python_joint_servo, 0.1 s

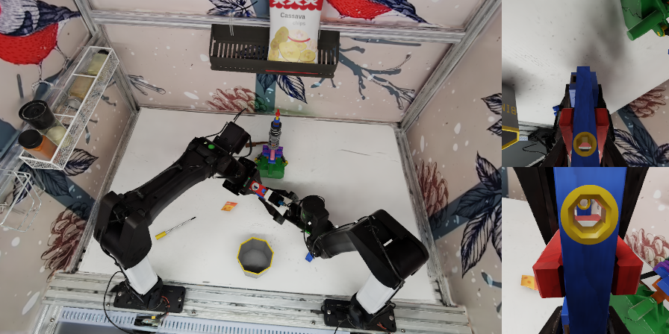R joints 37 102 26 65 -18 -24, 312 -13 117, 57 80 -19, 80 -49 34, 32. L joints -32 100 88 -54 27 -93, 303 21 186, 5 -55 -83, 81 -47 36, 28. Camera -92 14 935, 53 3 -85, 8 -100 1
right.servo_j([0.641, 1.777, 0.462, 1.131, -0.312, -0.420])
right.gripper.move(0.032)
left.servo_j([-0.565, 1.742, 1.534, -0.941, 0.465, -1.624])
left.gripper.move(0.028)

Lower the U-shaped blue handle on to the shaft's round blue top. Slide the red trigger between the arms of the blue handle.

right.servo_j([0.641, 1.777, 0.462, 1.131, -0.311, -0.420])
right.gripper.move(0.000)
left.servo_j([-0.577, 1.790, 1.519, -0.890, 0.458, -1.636])
left.gripper.move(0.000)
